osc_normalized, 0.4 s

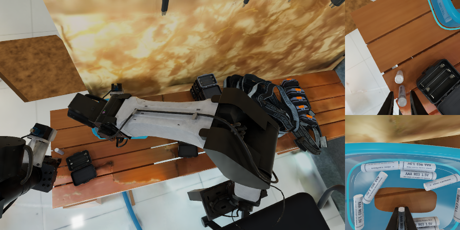R 309 -34 17, 33 -9 -94, -22 -98 2, 10. L 248 163 41, 41 -27 -87, -54 -84 0, 24. Camera 89 -30 615, 32 -26 -91, -32 -93 16

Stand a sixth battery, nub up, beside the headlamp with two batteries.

[0.006, 0.003, 0.172, 0.016, -0.015, -0.003, 0.89, 0.005, 0.002, 0.141, -0.001, -0.018, 0.000, 0.46]
